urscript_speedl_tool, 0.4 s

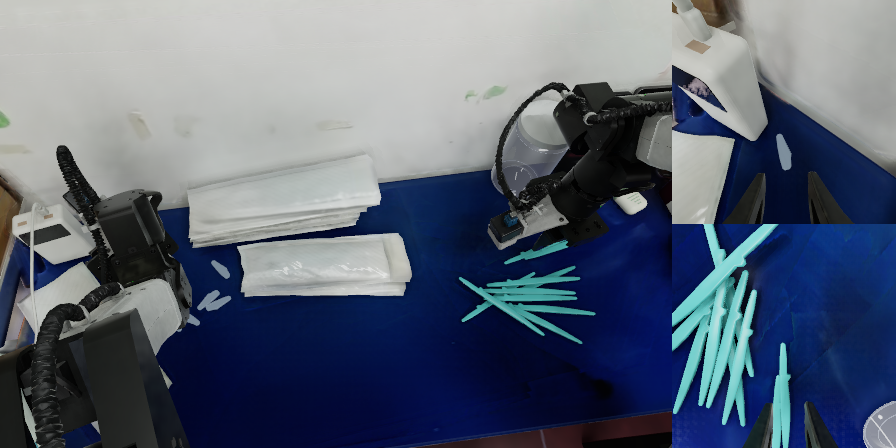R 294 614 304, -16 98 -7, -37 1 93, 23. L -319 614 299, -61 59 54, 67 1 74, 31. Camera 670, 0 88 47, 100 0 0

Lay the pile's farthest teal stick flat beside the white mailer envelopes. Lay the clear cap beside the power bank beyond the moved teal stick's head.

speedl(in_tool([0.009, -0.003, 0.034, 0.00, 0.00, 0.00]), a=5) # right
rq_move(195) # right
speedl(in_tool([-0.013, 0.001, 0.039, 0.00, 0.00, 0.00]), a=5) # left
rq_move(174) # left
